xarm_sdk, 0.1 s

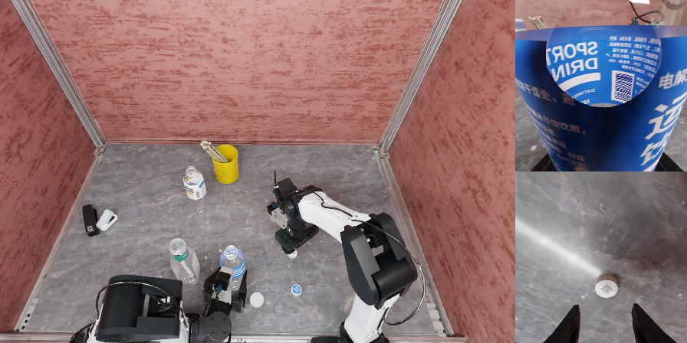R 275 -171 56, 0 2 -100, 60 -80 -1, 46. L 185 0 73, 96 -26 -11, -26 -97 -1, 62. Camera -121 -62 886, 63 0 -77, 1 -100 1
right.set_servo_cartesian([274.8, -171.3, 56.3, -179.4, -0.7, 37.0])
right.set_gripper_position(430)
left.set_servo_cartesian([185.5, 0.4, 73.1, -172.4, -83.6, -22.8])
left.set_gripper_position(580)

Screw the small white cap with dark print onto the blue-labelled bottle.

right.set_servo_cartesian([271.0, -173.5, 56.3, -179.4, 0.5, 37.0])
right.set_gripper_position(436)
left.set_servo_cartesian([185.5, 0.4, 73.0, -172.1, -83.6, -23.1])
left.set_gripper_position(197)
